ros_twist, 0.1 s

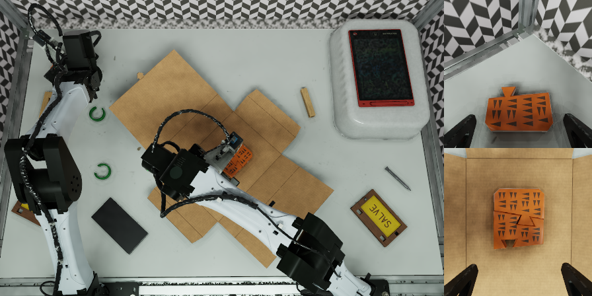R 301 12 68, 31 -30 -90, -69 -73 1, 90. L 616 436 31, 50 64 -58, 80 -60 2, 91. Camera 155 7 851, 25 -1 -97, -1 -100 1

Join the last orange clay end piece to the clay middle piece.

right_twist: {linear: {x: 0.000, y: 0.000, z: 0.000}, angular: {x: 0.00, y: 0.00, z: 0.00}}
right_gripper: {position: 0.090}
left_twist: {linear: {x: 0.008, y: 0.012, z: -0.015}, angular: {x: -0.02, y: -0.05, z: -0.05}}
left_gripper: {position: 0.092}
